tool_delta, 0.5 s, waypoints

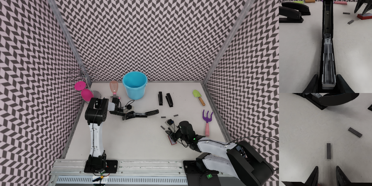R 193 847 343, -53 66 53, 71 0 71, 31. L -58 873 486, 92 38 -2, -1 -2 -100, 31. Camera 885, -1 77 64, 100 2 0

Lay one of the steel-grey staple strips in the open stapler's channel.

R510502499499505501499 L500500500500500500488
